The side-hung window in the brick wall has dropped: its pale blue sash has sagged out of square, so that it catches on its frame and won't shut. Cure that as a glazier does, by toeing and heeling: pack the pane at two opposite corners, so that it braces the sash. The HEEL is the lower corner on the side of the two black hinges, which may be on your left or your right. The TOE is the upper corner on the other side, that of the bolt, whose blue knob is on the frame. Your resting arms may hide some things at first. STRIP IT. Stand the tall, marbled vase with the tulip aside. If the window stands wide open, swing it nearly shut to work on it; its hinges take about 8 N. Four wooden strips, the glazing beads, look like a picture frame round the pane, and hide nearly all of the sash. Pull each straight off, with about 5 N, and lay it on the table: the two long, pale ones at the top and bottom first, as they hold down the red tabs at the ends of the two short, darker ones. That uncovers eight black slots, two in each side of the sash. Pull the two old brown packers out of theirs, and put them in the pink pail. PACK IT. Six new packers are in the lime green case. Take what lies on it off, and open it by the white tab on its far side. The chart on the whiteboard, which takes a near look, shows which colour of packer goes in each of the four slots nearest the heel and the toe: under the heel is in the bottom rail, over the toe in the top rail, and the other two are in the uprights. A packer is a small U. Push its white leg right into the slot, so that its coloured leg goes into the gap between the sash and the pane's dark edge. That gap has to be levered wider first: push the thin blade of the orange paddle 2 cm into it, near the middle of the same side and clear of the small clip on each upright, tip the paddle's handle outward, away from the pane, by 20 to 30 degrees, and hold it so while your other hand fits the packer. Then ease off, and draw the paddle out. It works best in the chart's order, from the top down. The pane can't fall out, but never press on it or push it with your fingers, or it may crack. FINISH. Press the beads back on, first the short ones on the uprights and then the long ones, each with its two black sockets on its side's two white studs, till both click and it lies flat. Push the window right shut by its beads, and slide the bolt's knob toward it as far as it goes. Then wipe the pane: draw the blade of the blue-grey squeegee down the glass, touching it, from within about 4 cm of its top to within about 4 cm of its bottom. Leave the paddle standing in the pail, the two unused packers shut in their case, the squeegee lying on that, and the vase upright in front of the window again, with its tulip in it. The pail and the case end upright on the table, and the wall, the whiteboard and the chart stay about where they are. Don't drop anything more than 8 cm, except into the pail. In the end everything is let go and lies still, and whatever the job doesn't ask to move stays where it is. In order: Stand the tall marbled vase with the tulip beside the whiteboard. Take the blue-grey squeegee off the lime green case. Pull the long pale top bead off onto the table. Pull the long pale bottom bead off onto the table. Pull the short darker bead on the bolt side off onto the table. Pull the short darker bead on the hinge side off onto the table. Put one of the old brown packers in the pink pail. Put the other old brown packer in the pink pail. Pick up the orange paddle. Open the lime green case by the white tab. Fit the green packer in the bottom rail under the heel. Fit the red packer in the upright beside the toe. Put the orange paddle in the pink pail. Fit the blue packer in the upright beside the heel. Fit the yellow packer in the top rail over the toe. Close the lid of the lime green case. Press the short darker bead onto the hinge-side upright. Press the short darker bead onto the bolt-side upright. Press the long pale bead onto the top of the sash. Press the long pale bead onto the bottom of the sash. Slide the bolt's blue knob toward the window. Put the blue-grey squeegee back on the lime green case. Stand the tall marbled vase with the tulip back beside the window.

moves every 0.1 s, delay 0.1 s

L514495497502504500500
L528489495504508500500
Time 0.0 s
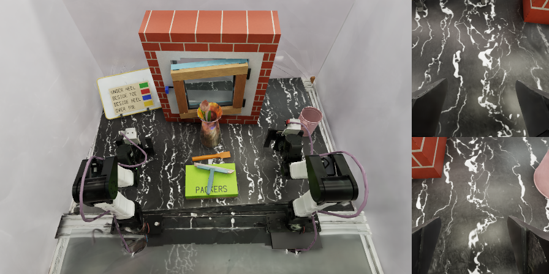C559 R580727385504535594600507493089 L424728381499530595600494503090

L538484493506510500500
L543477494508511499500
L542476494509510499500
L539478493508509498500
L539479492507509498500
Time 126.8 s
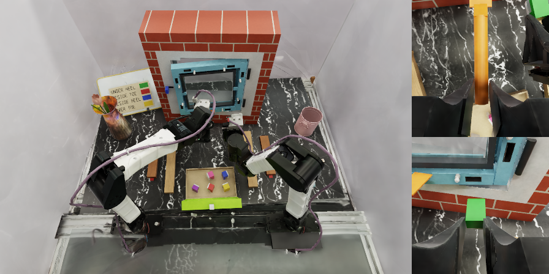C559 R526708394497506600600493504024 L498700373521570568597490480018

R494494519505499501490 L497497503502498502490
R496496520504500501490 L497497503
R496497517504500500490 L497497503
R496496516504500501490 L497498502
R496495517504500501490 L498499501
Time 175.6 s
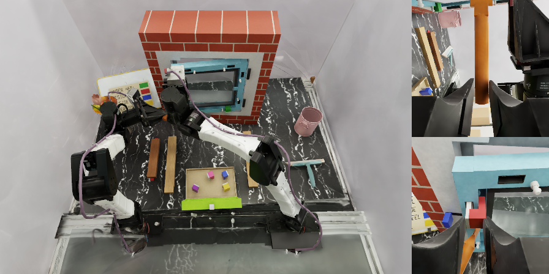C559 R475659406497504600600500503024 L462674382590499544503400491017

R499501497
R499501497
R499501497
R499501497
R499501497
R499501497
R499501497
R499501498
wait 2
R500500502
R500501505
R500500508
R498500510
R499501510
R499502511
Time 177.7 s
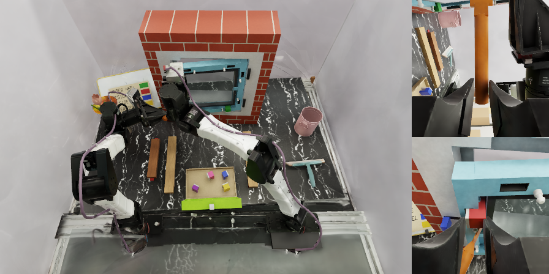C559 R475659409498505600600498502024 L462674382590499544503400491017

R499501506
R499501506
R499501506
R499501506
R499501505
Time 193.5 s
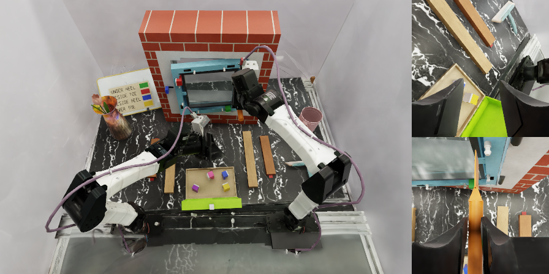C559 R531669391492559580600507504018 L513696349584543535555440442046

L502530487507519527500
L500531488507518527500
L499531489507517528500
L499530489507517528500
L498529489507517528500
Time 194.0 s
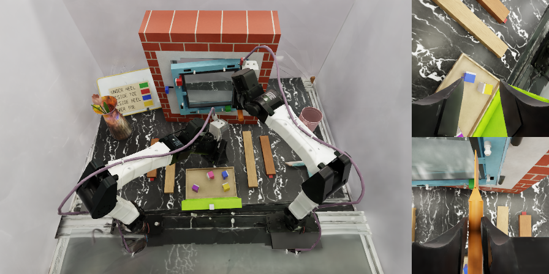C559 R531669391492559580600507504018 L518703346574564522554464424046

R500498500 L497529490507517527500
L495529490507517527500
L495528491507516527500
L495528491507516527500
L494528491507515526500
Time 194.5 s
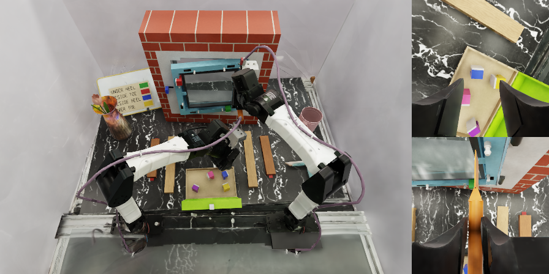C559 R531669391492559580600507504018 L521709344559579517546483413046

L492529492506514524500
L489524494504511519500
L488521496502507514500
L489518497501505510500
L492516497500504507500
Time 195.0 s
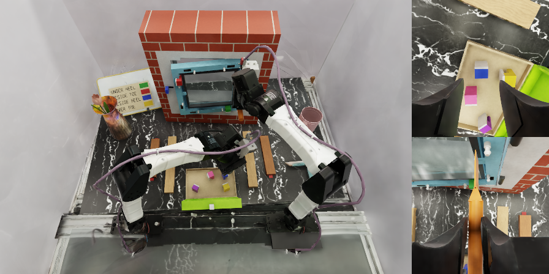C559 R531669391492559581600507504018 L522716343545588516537498407046

L493518496499503506500
L494519495499503506500
L494520495499503505500
L495521495499503505500
L495519495499503505500
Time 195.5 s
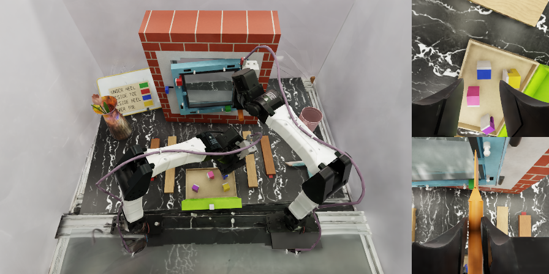C559 R531669391493559581600507504018 L521719343542589516536500407046

L495517495499503504500
L495514495499503504500
L495513495499502503500
L494512495499502504500
L494512495499502504500
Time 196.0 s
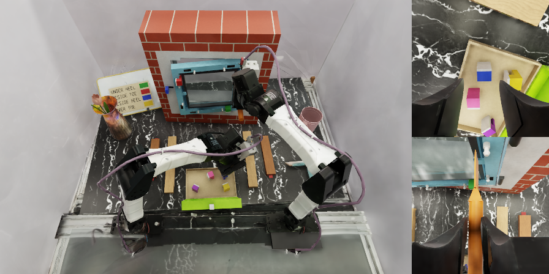C559 R531669391493559581600507504018 L521721343542589516535500406046

L494511495499502503500
L496508496499502503500
L497504498
hold
hold
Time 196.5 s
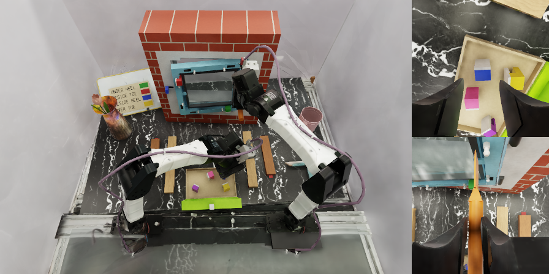C559 R531669391493559581600507504018 L520724342539591514533501406046

L501498500
L501498500
L501498500
L501498500
L500498500
L500498500
L500498500
L501498500
R501500503 L500504500500498499500
R501500505500499499490 L500510499499496499500
R502499508501499498490 L500516498499496499500
R502499510501498497490 L500521498500496500500
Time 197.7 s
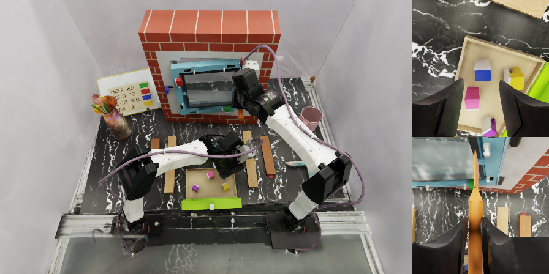C559 R531668391493558581600507504018 L520724342539591515533501406046

R502499510500498497490 L499524499500497500500
R502501508500498497490 L500524500500497500500
R501505507499499497490 L500518501500497499500
R500509505498498497490 L501512502500497498500
R505510506497499497490 L501507502500497498500
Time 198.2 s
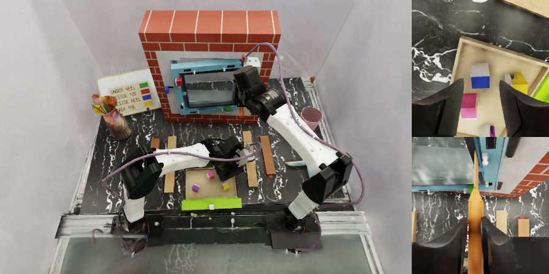C559 R532666392492556582600507504018 L520730341538591514534501406046

R510510506497499497490 L500506501500497499500
R509510505498499497490 L499506501500497499500
R505509503498498498490 L499506501500497499500
R504509502498499498490 L499506500
R503511504498499498490 L499504501500498500460
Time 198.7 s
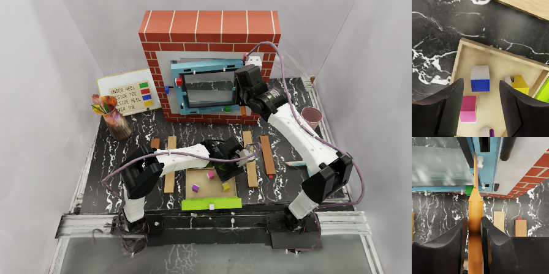C559 R534666394493556582600506505018 L520731341539591515535500406046

R503512507498499498490 L500501501500499500460
R502513509498499498490 L500500501500500500466
R502515511497499498490 L500500500500500500478
R502517512497500497490 L500500500500500500478
R501518513497500497490 L500500500500500500478
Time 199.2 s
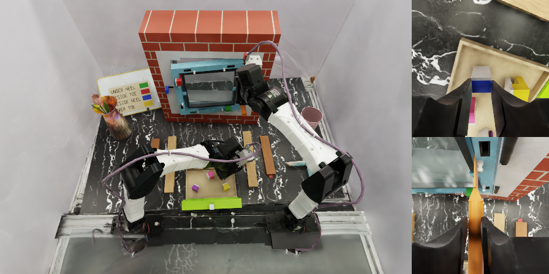C559 R534666395492556582600507506018 L520731341539591515536500407023

R502516509497500497490
R502511507
R502509504
R502508504
R502508504
R502508504
R502508504
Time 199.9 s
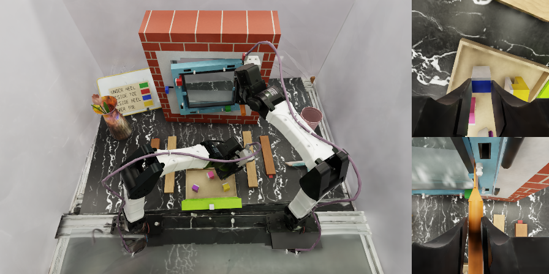C559 R533669397492557582600505505018 L520731341539591515536500407023

R502506502
R502503501
R502501500
R502500499
R502501499
R502501499
R502501499
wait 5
R505501500500493499490 L499486500
R508501501501486499490 L499471499
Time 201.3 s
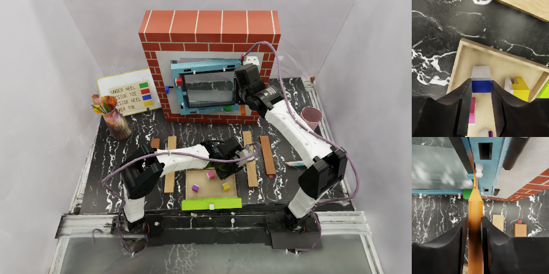C559 R534670398492558581600505506018 L520731341539591515536500407023

R510501501501480499490 L500460501502501501490
R511501502502477498490 L502450505505501500490
R511500503502476498490 L503452511511502501490
R511500504502475497490 L502458515516503502490
R508500503502481497490 L502465520522504504490
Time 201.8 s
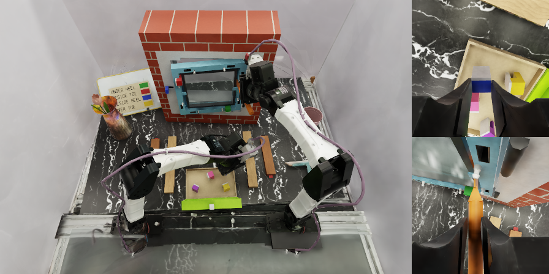C559 R537670399472559576595507531018 L522722344537591520537506407023

R506500502503487497490 L504468525526505505490
R505500502503493496490 L506468530529505505490
R505500502503495496490 L509467534531505504490
R505500502503495496490 L512466537532505503490
R505500502503495496490 L514467538533505502490
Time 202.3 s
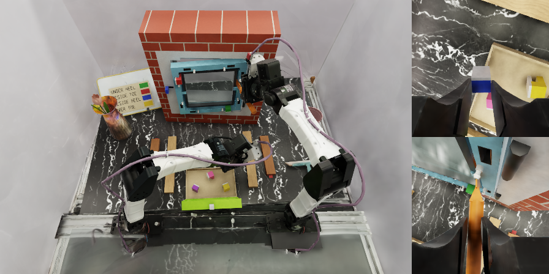C559 R537670399466559573593508537019 L522718350531586540530531410023

R505500502503495496490 L515468539533505503490
R504499502503496496490 L514470539533505503490
R504499501503497496490 L512474537532504505490
R504499501503498496490 L511478536532504506490
R504499501503498497490 L511478535532504506490
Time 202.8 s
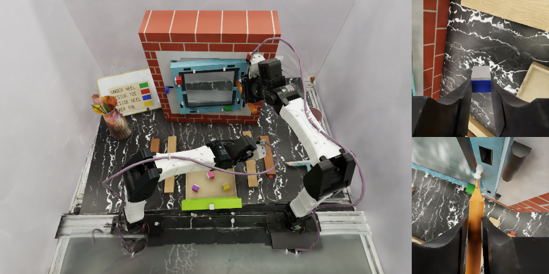C559 R537670399464558573591507540019 L526711361532570564522560423023

R504499501502499497490 L511477535533504505490
R504499501 L512474535533504505490
R504499501 L513471535533503504490
R503498501 L513469534533503503490
R503498501 L512467534533503503490
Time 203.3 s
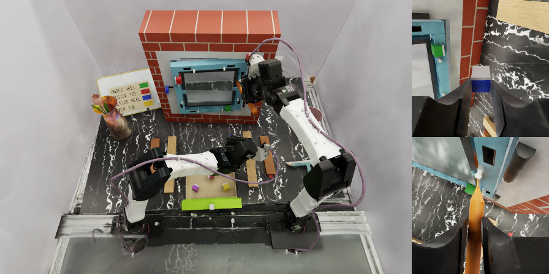C559 R537671399463558573591505542019 L530709372532549581511583446023

R503498501 L511466533534503503490
R503498501 L510465534534502502490
R503498501 L507464535533502502490
R503498501 L505463535532501501490
R503498501 L503463532528501500490
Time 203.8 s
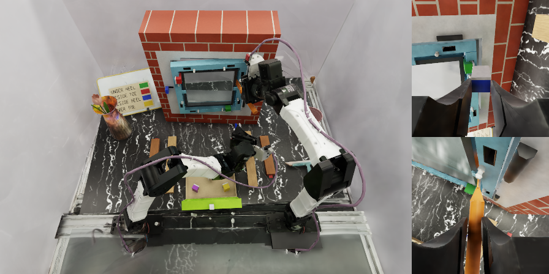C559 R537671399463558573590504543019 L535706382536522590500597476023

R503498501 L502465528524501499490
R503498501 L502468525517501498490
R503498501 L503468524513501496490
R503498501 L504469524510502495490
R503498501 L504472524508502495490
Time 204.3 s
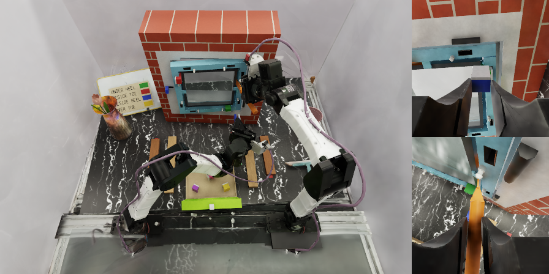C559 R537671399463558572590504543019 L534703391535507593496600494023

R503498501 L504478518506502496490
R503498501 L504481517505502496490
R503498501 L504483515504502496490
R503498501 L504482515504502496490
R503499501 L503482513504502496490
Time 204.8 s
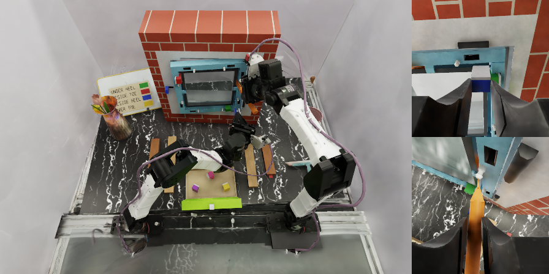C559 R537671399463558572590504543019 L535701396536504593497600497023

R503498501 L503483513503502497490
R503498501 L503485513503502497490
R503498501 L503485515503502497490
R503498501 L502487515503501498490
R503498501500503501490 L502488513503501498490
